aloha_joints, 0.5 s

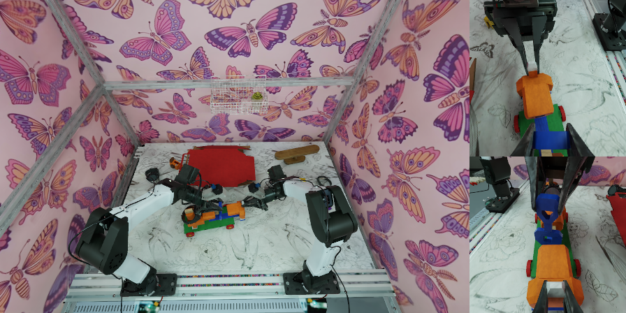R joints 15 104 58 -29 -68 -74, 278 -61 119, -16 92 -36, 99 17 0, 15. L joints -27 91 59 -32 49 53, 255 37 152, -7 -80 -59, -100 5 5, 32. Camera -107 -27 906, 63 0 -77, -1 -100 -1
[-0.465, 1.585, 1.024, -0.553, 0.847, 0.927, 0.34, 0.268, 1.807, 1.008, -0.501, -1.185, -1.289, 0.16]

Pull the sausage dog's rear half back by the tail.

[-0.465, 1.585, 1.024, -0.553, 0.847, 0.927, 0.23, 0.194, 1.866, 1.084, -0.735, -1.241, -1.513, 0.15]
